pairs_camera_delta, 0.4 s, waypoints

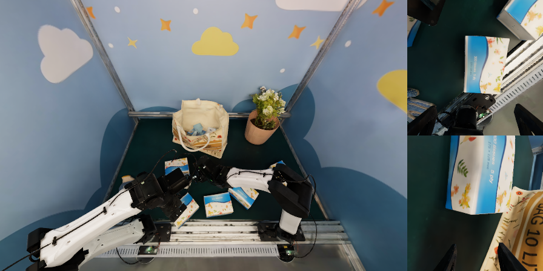R -41 186 778, -52 2 86, -23 -97 -12, 50. L -128 282 572, 9 55 83, 73 53 -43, 93. Camera 798, 1 -63 -77

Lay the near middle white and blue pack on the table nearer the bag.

R: position x=+57 y=+30 z=-22 rotation rx=-14.4 ry=+8.7 rz=-3.3 grip=+15 | L: position x=-7 y=+7 z=+0 rotation rx=-0.8 ry=-1.0 rz=+0.9 grip=+1
